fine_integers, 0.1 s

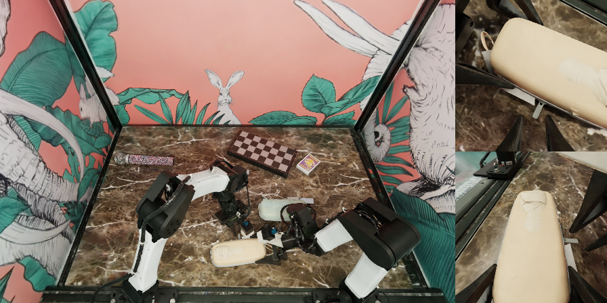R 154 -43 24, -13 89 -43, 99 13 -1, 77. L 215 18 31, -44 -31 -85, -55 83 -2, 26. Camera -133 55 895, 63 0 -78, 1 -100 0
15357,-4304,2429,-14124,-16019,-8763,7722,21479,1825,3074,7389,-24898,2423,2649

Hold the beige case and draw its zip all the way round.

15328,-4305,2423,-14140,-16007,-8741,6426,20994,1726,2203,7369,-24859,2201,2613
